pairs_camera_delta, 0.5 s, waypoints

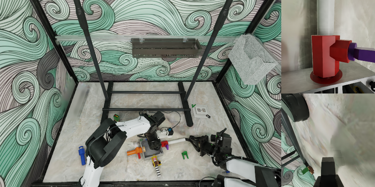R 301 273 823, -52 -11 85, 14 97 22, 14. L 90 300 809, 31 73 61, 21 57 -80, 44. Camera 844, 1 -63 -78

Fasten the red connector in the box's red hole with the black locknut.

R: position x=-4 y=+0 z=+0 rotation rx=+0.0 ry=-0.9 rz=-1.1 grip=-14 | L: position x=-4 y=+0 z=-3 rotation rx=-2.1 ry=-0.9 rz=-1.0 grip=-8
